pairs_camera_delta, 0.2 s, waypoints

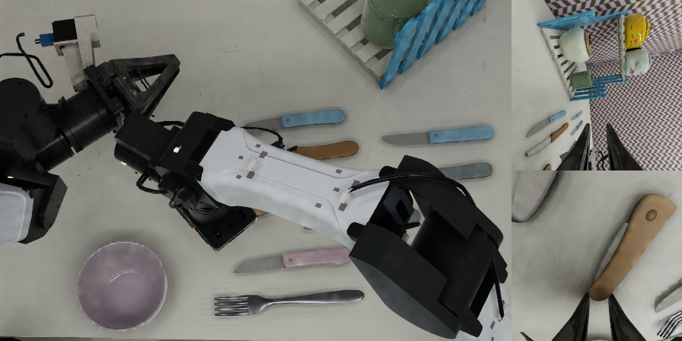R -54 65 865, 1 33 94, 65 72 -26, 23. L -103 -122 771, 80 -55 24, 13 -23 -97, 20. Camera 853, -1 -32 -95

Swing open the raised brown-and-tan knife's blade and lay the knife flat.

R: position x=+1 y=-8 z=-24 grip=-23 | L: rotation rx=+0.0 ry=+0.0 rz=+0.1
